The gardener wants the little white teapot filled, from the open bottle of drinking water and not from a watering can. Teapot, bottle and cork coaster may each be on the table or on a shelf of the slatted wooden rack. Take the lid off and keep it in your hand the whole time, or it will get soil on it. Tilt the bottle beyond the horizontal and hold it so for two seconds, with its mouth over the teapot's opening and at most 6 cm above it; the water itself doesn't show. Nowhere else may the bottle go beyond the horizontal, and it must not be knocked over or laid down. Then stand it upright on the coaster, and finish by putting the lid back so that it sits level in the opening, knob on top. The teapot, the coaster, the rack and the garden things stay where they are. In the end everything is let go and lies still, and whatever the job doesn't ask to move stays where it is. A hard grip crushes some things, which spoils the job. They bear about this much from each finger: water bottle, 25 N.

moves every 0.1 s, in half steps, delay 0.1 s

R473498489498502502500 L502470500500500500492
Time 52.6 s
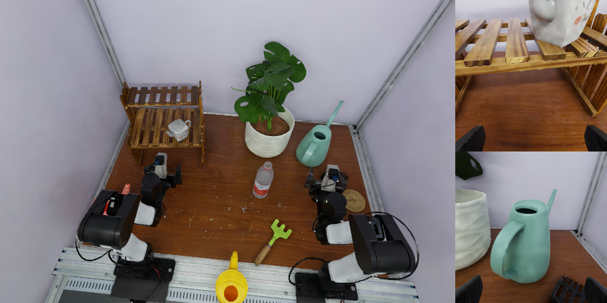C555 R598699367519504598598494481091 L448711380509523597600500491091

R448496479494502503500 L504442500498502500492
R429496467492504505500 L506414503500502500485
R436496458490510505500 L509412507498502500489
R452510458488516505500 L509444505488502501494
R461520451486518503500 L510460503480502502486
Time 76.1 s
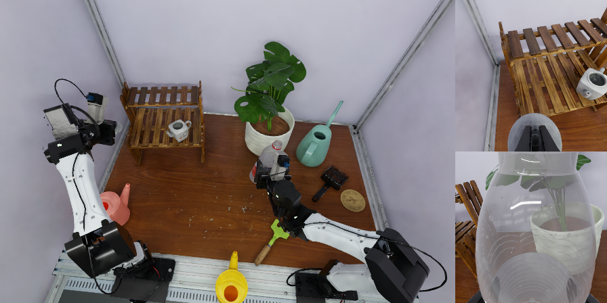C555 R542680365488511599598518510060 L416653382516551584598501481008

R591504483505530491500 L536530525497494494500
R595506481503532490500 L535530529498494496500
R609510480503536490500 L543532532500494496500
R591506481503530492500 L536528525500494496500
R591510481501530492500 L533528525500492496500
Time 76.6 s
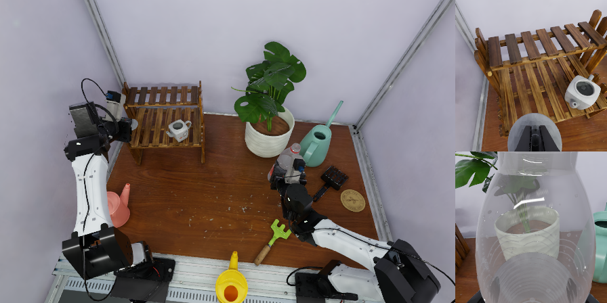C555 R558681363506509599599512493060 L426656387517550585598501480008

R592512479501530492500 L535526527500492496500
R606512478501534490500 L545528532502494496500
R586510478501530492500 L537528527500494496500
R584510478501530494500 L533532529500494496500
R588512478499530494500 L535536531498492496500
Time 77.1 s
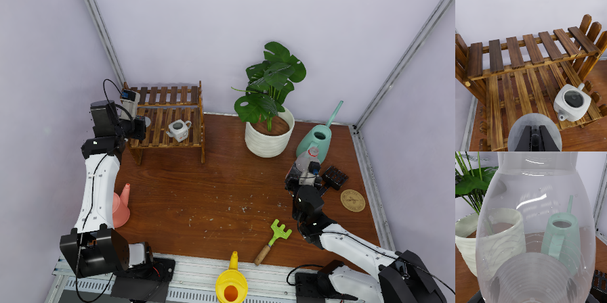C555 R574683362524509597597507476060 L435657391517548586598501480008

R604514476499534492500 L546544536498494496500
R584510476499528494500 L535546533496494496500
R580514476499528494500 L531550533494494497500
R584516476499530494500 L531550535494492497500
R600518472499536494500 L544552538496494496500
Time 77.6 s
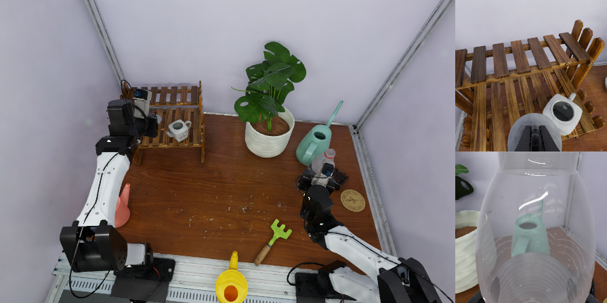C555 R589684361539508592592504460060 L443659396517546587598501480008

R580516474500528496500 L535550531494496497500
R576516477500528496500 L529550529494494499500
R580520476498530496500 L527550530494494499500
R594524475496534496500 L535550531496494498500
R572524475496528498500 L531550525494496499500
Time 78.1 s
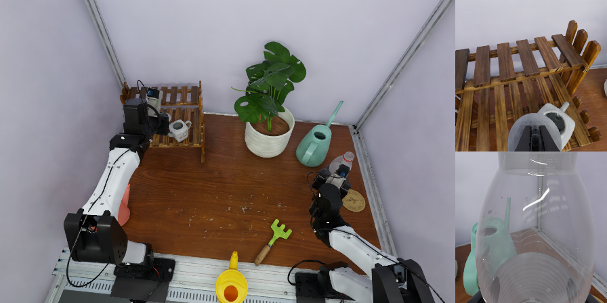C555 R605686359556508582583502444060 L451662401517545588598501480008

R570524475498526498500 L524550522494494499500
R574526477498528498500 L518550520494494499500
R592528473498534498500 L524554522492494499500
R566522478498526500500 L520554518492496499500
R562518480502526500500 L515554515490496499500
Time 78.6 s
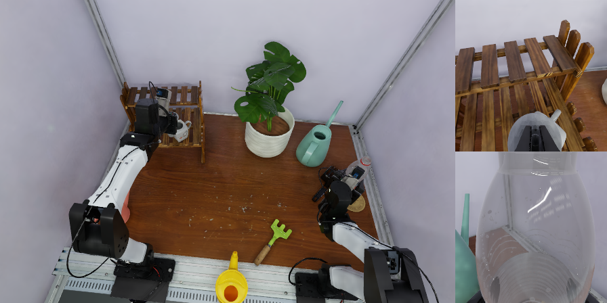C555 R621691357571510570570499429060 L457665404517545588598501481008

R567518482504528500500 L511550513492496499500
R584524480504534502500 L511552513490496501500
R565508482506528501500 L511552511490498501500
R553508487510522499500 L509556509488498501500
R543514490512520499500 L507554507490498501500
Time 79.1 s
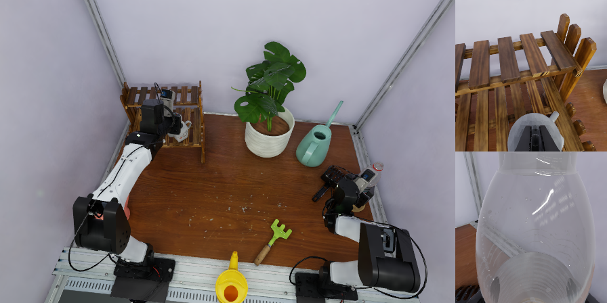C555 R634698355581513557558495419060 L458668406516546587598501481008

R545528488508520501500 L507554505490498499500
R535518487510516501500 L507554505490498499500
R521506488514512499500 L506550503490498499500
R511504491514508499500 L506546503490498501500
R507510489512508499500 L506544503490498501500
